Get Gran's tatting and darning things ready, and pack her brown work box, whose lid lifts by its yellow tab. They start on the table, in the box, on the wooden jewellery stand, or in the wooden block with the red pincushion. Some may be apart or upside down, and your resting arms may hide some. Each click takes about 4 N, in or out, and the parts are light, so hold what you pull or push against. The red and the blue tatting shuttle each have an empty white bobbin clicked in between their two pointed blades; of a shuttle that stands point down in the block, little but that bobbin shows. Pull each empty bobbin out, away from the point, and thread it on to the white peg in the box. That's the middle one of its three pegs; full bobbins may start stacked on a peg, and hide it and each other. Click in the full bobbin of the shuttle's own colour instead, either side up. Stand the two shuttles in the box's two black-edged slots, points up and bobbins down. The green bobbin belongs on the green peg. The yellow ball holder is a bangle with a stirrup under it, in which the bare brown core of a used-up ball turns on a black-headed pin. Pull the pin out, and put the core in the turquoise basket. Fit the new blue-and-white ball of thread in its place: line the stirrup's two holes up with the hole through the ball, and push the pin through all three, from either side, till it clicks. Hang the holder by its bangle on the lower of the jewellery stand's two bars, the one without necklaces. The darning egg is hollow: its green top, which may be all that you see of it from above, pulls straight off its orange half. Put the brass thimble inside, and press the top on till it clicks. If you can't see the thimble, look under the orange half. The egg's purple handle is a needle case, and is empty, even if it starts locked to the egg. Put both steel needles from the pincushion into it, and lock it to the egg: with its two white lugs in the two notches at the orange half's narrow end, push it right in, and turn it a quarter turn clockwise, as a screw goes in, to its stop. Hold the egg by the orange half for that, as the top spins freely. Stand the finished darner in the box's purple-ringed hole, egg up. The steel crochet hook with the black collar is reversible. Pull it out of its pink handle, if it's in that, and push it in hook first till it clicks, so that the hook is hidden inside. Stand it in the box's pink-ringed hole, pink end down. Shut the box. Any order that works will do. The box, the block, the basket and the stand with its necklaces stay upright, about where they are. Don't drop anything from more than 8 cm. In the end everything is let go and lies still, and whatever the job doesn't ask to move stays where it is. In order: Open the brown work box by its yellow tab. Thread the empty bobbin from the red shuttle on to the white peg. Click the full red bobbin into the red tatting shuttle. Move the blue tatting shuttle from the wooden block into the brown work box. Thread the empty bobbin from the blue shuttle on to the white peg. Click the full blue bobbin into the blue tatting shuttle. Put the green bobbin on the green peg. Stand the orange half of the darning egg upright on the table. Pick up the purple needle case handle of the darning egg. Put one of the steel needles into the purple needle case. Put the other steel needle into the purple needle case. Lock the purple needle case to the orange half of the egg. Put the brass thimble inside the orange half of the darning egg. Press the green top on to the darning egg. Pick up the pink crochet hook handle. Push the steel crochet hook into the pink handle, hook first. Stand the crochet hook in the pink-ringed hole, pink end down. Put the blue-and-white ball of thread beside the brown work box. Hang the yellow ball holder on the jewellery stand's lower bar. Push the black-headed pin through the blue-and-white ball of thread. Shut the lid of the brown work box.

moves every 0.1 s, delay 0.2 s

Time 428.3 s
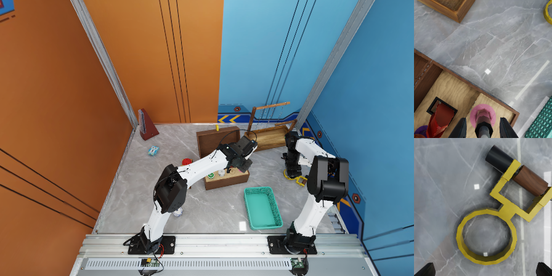C549 R614709368526597499488502401093 L547683366544581537567497426032

L427503461485497522507
L417509456483497525507
L412512452480498527540
L411512450479498527538
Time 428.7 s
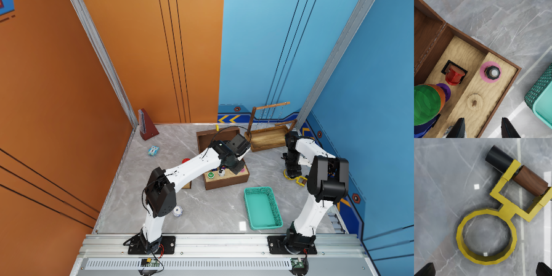C549 R614709368526597499488502401093 L536679359536588532568498427035

L411513449478499526521
L411514447477499526500
L412517446476499524500
L415519446475499523500
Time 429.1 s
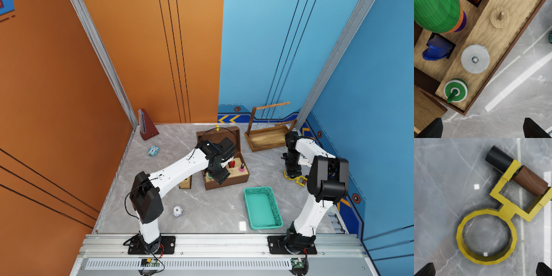C549 R614709368526597499488502401093 L509681346513598515570502429075

L420525448475500521500
L426529450475500519500
L439534457478501515500
L451536464481501512500
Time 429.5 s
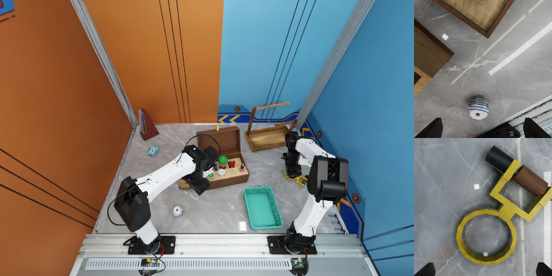C549 R614709368526597499488502401093 L484688333492600496572503430075

L466534473486501509500
L477532481490501506500
L485528486494501503500
L488525489495500502500
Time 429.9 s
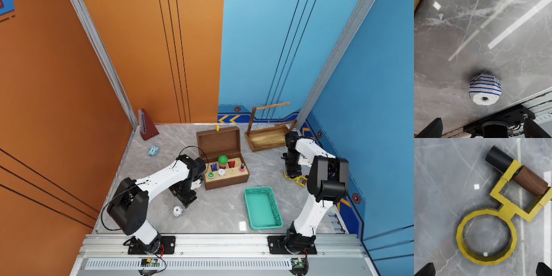C549 R614709368526597499488502401093 L469701323481596480572500430075

L492515492496500502500
L495506494496499501500
L496501494496499502500
L494500492495499503500
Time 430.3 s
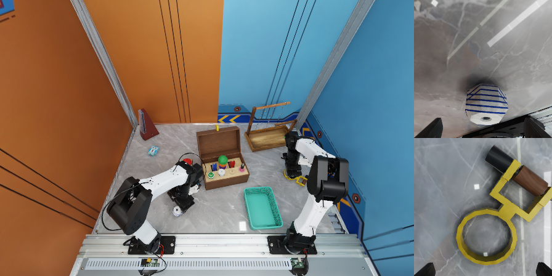C549 R614709368526597499488502401093 L467708321480596479571499430075

L493499490494499503500
L493499489494499504500
L492499489494499504500
L492498489494499504500
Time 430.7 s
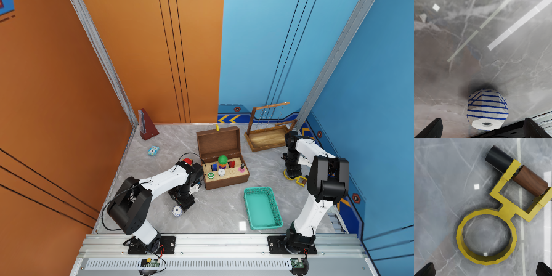C549 R614709368526597499488502401093 L468709322482596481571500430075

L492498489494499504500
L492498489494499504500
L492498488494499504500
L492498488493499504500
L492498489494499504500
L493498489494499504500
L492498489494499504500
L492498489494499504500
L492498489494500504500
L492498489494499504500
L493498489494499504500
L493498489494499504500
L492498489494499504500
L492498489494499504500
L492498489494500504500
L492498489494500504500
L492498489494499504500
L493498489494499504500
L493498489494499504500
L492498489494499504500
L492498489494500504500
L492498489494500504500
L493498489494499504500
L493498489494499504500
L492498489494499504500
L492498489494500504500
L492498489494500504500
L493498489494499504500
L493498489494499504500
L493498489494499504500
L492498489494499504500
L492498489494500504500
L493498490494500503500
L494499492495500503500
L494499492495499503500
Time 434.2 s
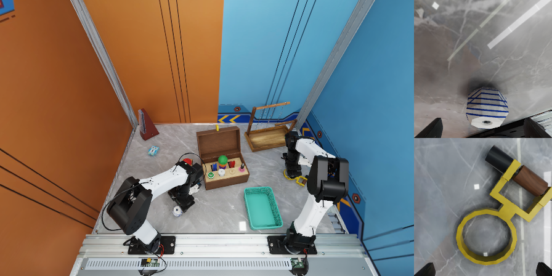C549 R614709368526597499488502401093 L467708322481596480571499430075

L494499493496499503500
L494505491496502503500
L493511489496504503500
L493517488496506503500
L494519491497507502500
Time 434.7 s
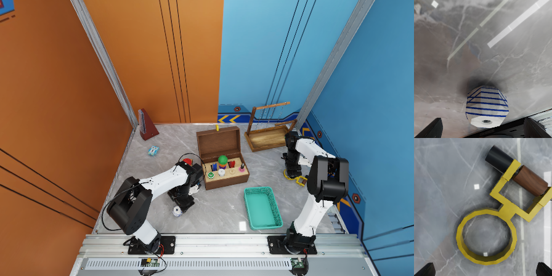C549 R614709368526597499488502401093 L466709321480596479571499430075

L496518494498507501500
L497518495499507501500
L498513498499505501500
L498508499499504502500
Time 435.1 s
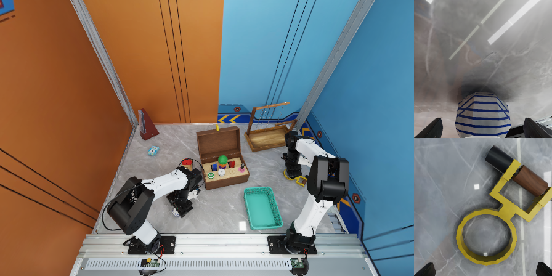C549 R614709368526597499488502401093 L464714318479595478568498426075

L499504500499502502500
L497503498498502502500
L497503497498501503500
L496502497497501503500
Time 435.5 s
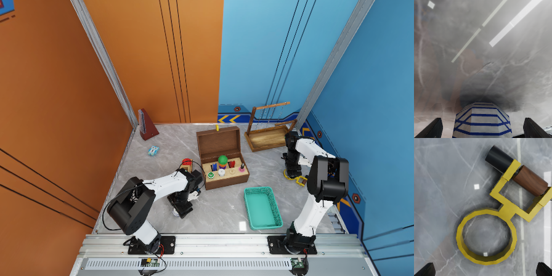C549 R614709368526597499488502401093 L465716318479596479566498424075

L496502497497501503500
L496502496497501503500
L496502496497501503500
L496502496497501503500
L496502496497501503500
L496502496497501503500
L496502496497501503500
L496502497498501503500
L497501497498501502500
L498500498
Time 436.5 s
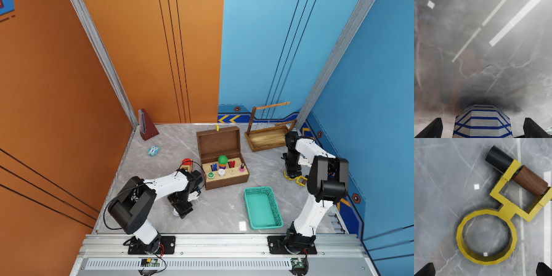C549 R614709368526597499488502401093 L465717318479595479565498424075

L498499497
L498499497
L498499498
L498499497
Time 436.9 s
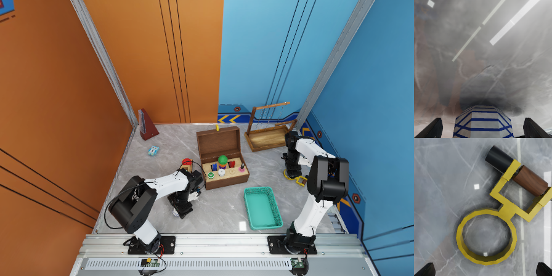C549 R614709368526597499488502401093 L464717318478595479565498424075

L498499497
L498499497
L498499497
L498499497
L498499497
L498500498
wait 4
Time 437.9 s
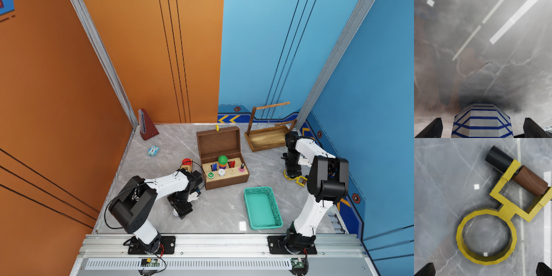C549 R614709368526597499488502401093 L464717317477595478564498424075

hold
L500500500500500501460
L500500500500500501460
L500499500500500500460
L500499500500499500460
L500499500500499500460
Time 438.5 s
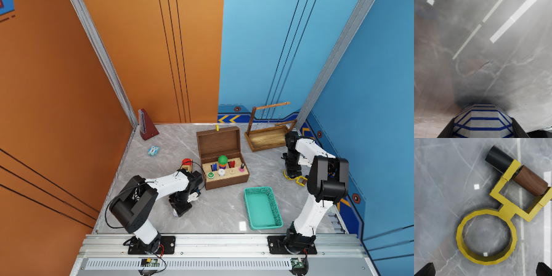C549 R614709368526597499488502401093 L464717317477595478564498423046

L500499500500499500460
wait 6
L501488501
L501476501
L506462503502499495490
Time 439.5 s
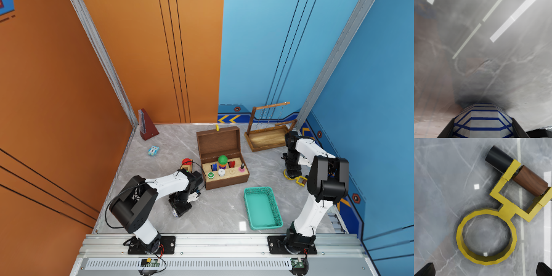C549 R614709368526597499488502401093 L464717317476594477564498423046

L511451505504499491490
L520446505506499483490
L527446504507499476490
L541452506509502464490
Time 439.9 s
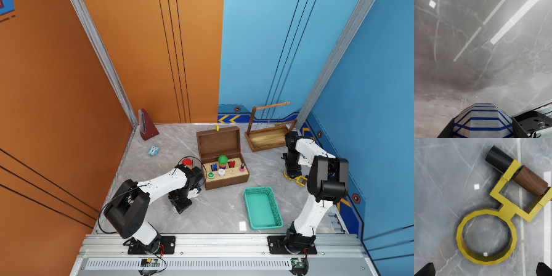C549 R614709368526597499488502401093 L466707318480596480564498423046

L553457509512505455490
L564467513515509448490
L572473518519513444490
L573483520521516445490
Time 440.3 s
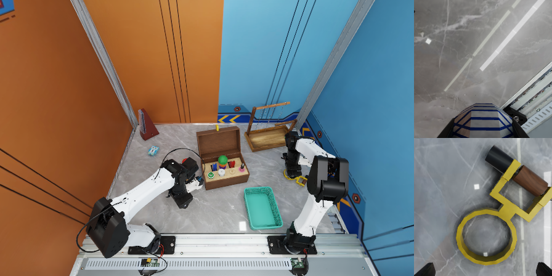C549 R614709368526597499488502401093 L475692320511599490561485423046

L573487522523518446490
L571487524525519450490
L568484525527520452490
L562482525528519456490
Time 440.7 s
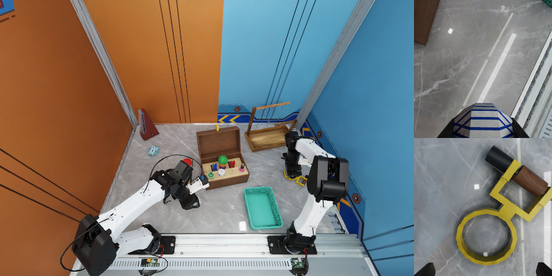C549 R614709368526597499488502401093 L490693320552585497543471414046

L558481524528518459490
L551484522527517463490
L546485520526516466490
L540486517525514470490
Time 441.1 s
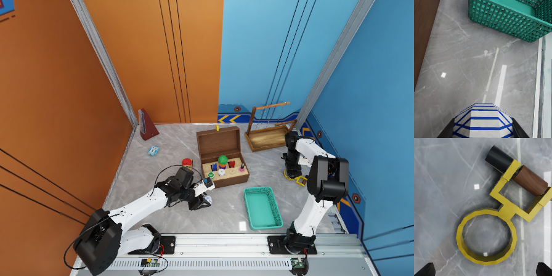C549 R614709368526597499488502401093 L503699324576564500522473406046

L535487514524513473490
L530490512523511475490
L527493511522510477490
L522494510520509480490
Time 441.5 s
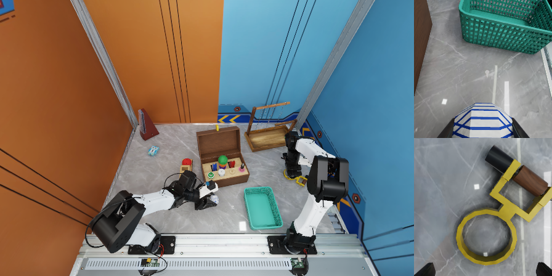C549 R614709368526597499488502401093 L511705327587550498509480402046

L519493509518508482490
L516492508517506484490
L513494506515505486490
L510489504513505488490
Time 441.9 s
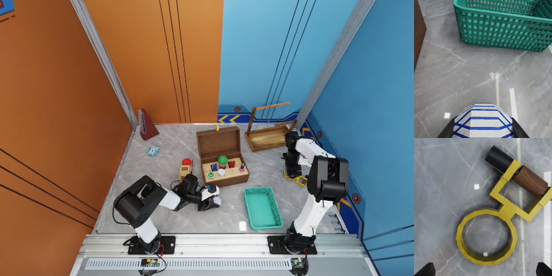C549 R614709368526597499488502401093 L515713328591542497503486401046

L508487503511504491490
L506487502509503493490
L505487501508502494490
L505487501508502494490
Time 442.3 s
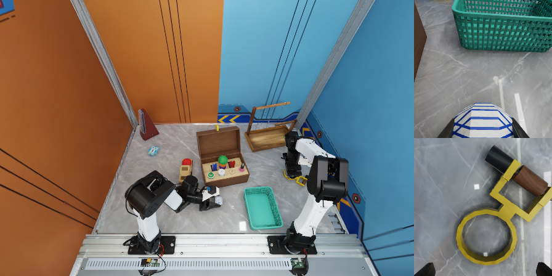C549 R614709368526597499488502401093 L516714329593537497500491400046

L505488501507502494490
L505487503508502494490
L505487503508502494490
L505488502507502494490
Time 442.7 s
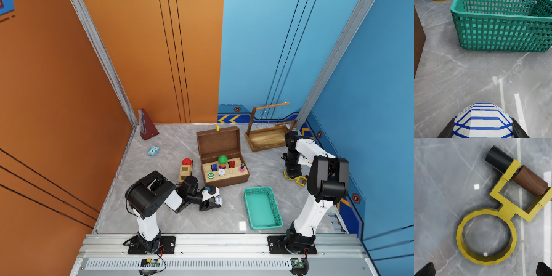C549 R614709368526597499488502401093 L516714329593537497500492400046

L505488502507502494490
L505488502507502494490
L504488502507502494490
L504488502507502495490
L504488502507502495490
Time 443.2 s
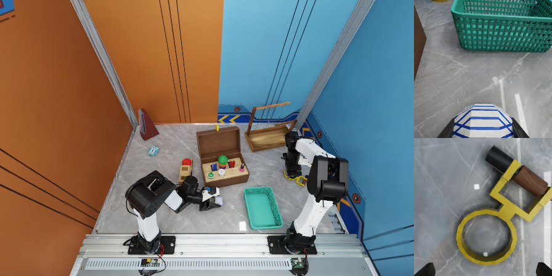C549 R614709368526597499488502401093 L516714329593537497500492400046

L504489502506502495490
L504489502506502495490
L504489502506502495490
L504489502506502495490
L504489502506502495490
L504490501505502496490
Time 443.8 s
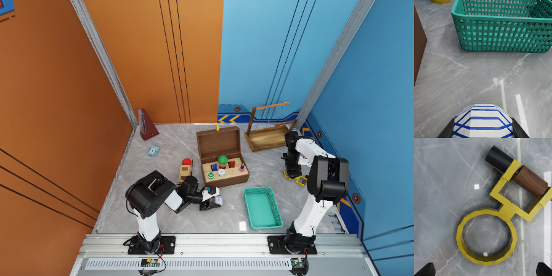C549 R614709368526597499488502401093 L516713329593536498500493400046

L503492500504502497490
L502495500503501498490
L501496500
L501496500
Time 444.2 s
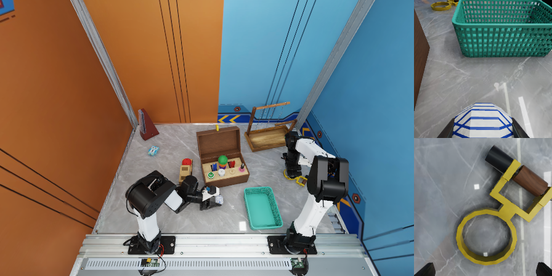C549 R614709368526597499488502401093 L517712329594534498499497400046

L501497499
L501498499
L501498499
L501499500
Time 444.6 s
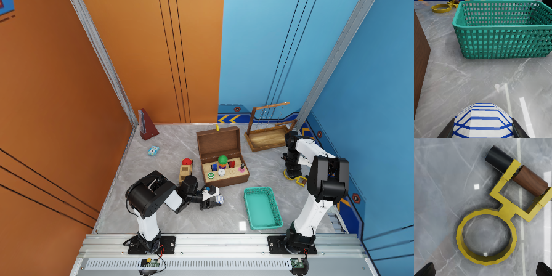C549 R614709368526597499488502401093 L517711329594533498499498400046

L501500500502501498490
L501503500
L501505500
L500506499501500499490
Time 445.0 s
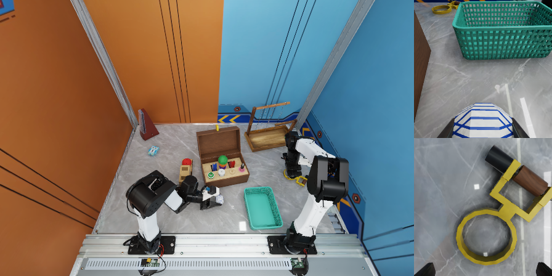C549 R614709368526597499488502401093 L517711330595533498498498400046

L500505499500500500490
L500504499
hold
hold
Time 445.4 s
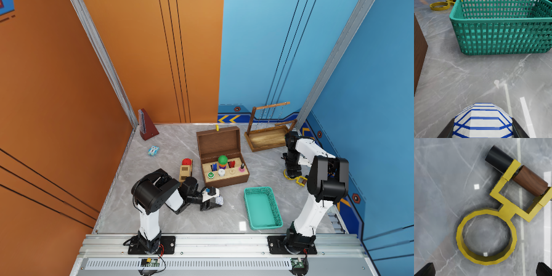C549 R614709368526597499488502401093 L517714329595533498498498400046

hold
hold
hold
hold
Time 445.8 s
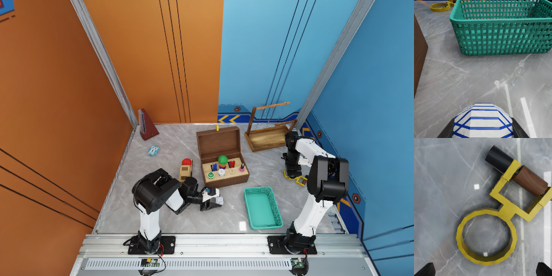C549 R614709368526597499488502401093 L517714329595532498498499400046

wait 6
R502505499
R504511499
R506516499 L500502500500500500516
R507519499500501500500 L500501500500500500516
R508520500 L499501500500500500515
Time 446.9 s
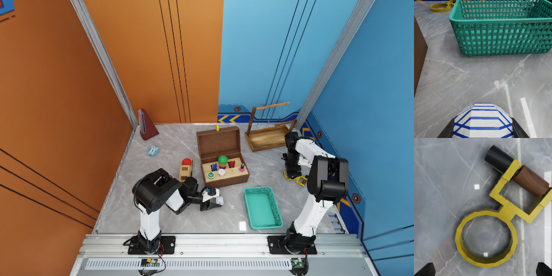C549 R614710368526597499487502401093 L518714329595532498498499400046

R507522500 L500498501
R505517501 L493491503
R504513502 L487485504501499500500
R502508502 L480477503
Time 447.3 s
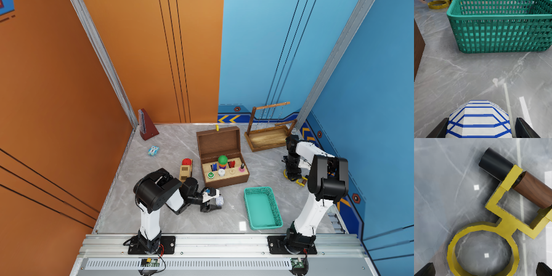C549 R616715367526597498486502401093 L517715329594533497498498400060

R502506501 L477468503
R501506499 L483477500
R501505499 L490489495499503499500
R501505498 L495499493498503500500
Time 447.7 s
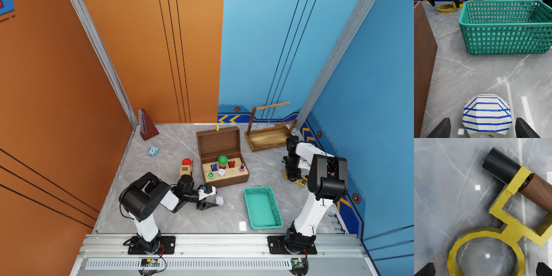C549 R617716368526597499486503401093 L513710330594533500501499400060

R501505498 L497498495
R501505498 L498495498
R500505498 L499494499
R500505498 L499493500501502498500
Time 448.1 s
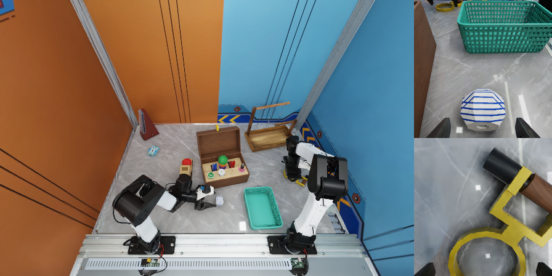C549 R617716368526597500486503401093 L511709329594534499500497400060

R501505498 L499493500501502498500
R501505498 L499493500502502497500
R500505498 L500492501502501497500
R500505498 L500491502502501497500
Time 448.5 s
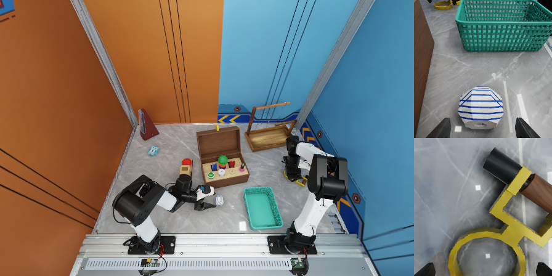C549 R617716368526597500486503401093 L510709329594535498499496400060

R500505498 L500491502502501497500
R500505498 L500491502502501497500
R500505498 L500491502503501497500
R501505499 L500491502502501497500
R501503499 L500492502502501497500
L500492502503501497500
L500492502503501498500
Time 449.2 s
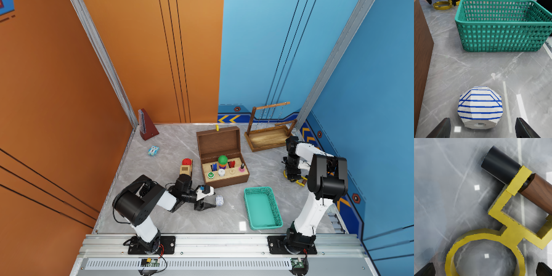C549 R617717368526597499487502401093 L510709329594535498499496400060

L501492502503501498500
L501492502503501498500
L501492502503501498500
L500492502502501498500
L501492502502501498500
L501492502502501498500
L501492502503501497500
L501492503503501497500
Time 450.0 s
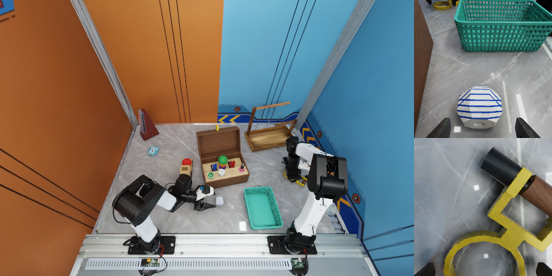C549 R617717367526597499487502401093 L510709329594535497499496400060

R499501500 L501492502503501497500
L501492503503500498500
L501492503503500498500
L501492503503500498500
R500500501500501500460 L501492503503500498500
R500500501500501500460 L501492503503500498500
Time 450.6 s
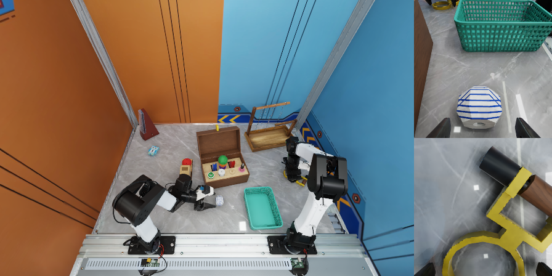C549 R617718367526597498487502401093 L510709329594534497498496400060

R500500501500501500460 L501492503503500498500
R499500501500500500460 L500493502502500498500
R500500501500500500460 L500496502
R500500501500500500460 L500498501
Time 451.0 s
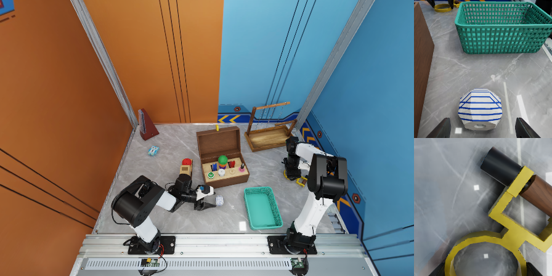C549 R617718367526597499487502401071 L510708329594534498498497400060

hold
hold
hold
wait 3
R499491500
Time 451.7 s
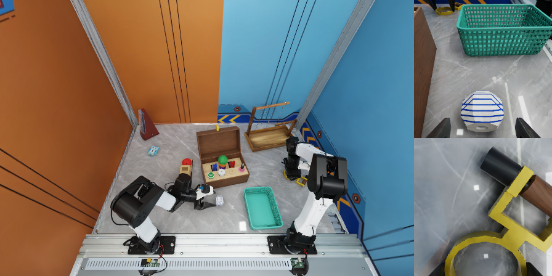C549 R617718367526597499487502401071 L510707329594533498499498400060

R500482500
R500471500
R500463500
R499468499
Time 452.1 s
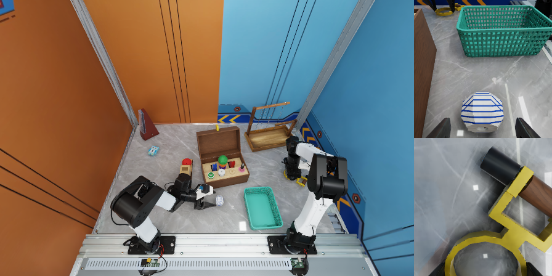C549 R617716367526597498487501401071 L510707329595532498498499400060

R499476497
R499482496
R500484497
R500484500
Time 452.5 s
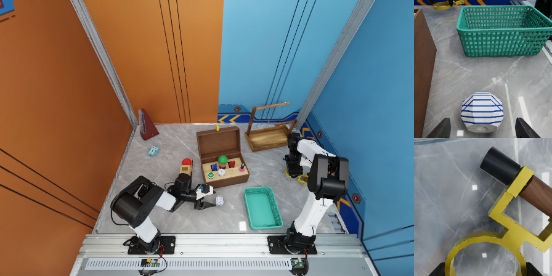C549 R617712368525597496487500401071 L510707329595532498498499400060

R500484501503501500490
R500484501503501500490
R500484501504501499490
R500485501504500499490
